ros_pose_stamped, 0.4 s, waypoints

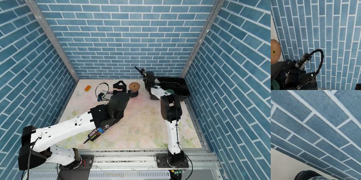R 655 -203 167, 95 -12 -30, 12 -73 67, 25. L 328 18 352, 98 0 -18, 18 -4 98, 92. Camera -55 -56 798, 64 -2 -77, -1 -100 1
right_pose: {position: {x: 0.6550, y: -0.2027, z: 0.1672}, orientation: {x: 0.764, y: 0.257, z: 0.533, w: 0.259}}
right_gripper: {position: 0.0250}
left_pose: {position: {x: 0.3278, y: 0.0176, z: 0.3524}, orientation: {x: 0.553, y: 0.533, z: 0.462, w: 0.443}}
left_gripper: {position: 0.0924}

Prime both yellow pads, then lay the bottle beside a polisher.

right_pose: {position: {x: 0.6634, y: -0.1949, z: 0.2587}, orientation: {x: 0.731, y: 0.231, z: 0.588, w: 0.259}}
right_gripper: {position: 0.0000}
left_pose: {position: {x: 0.3278, y: 0.0176, z: 0.3523}, orientation: {x: 0.553, y: 0.533, z: 0.462, w: 0.443}}
left_gripper: {position: 0.0928}
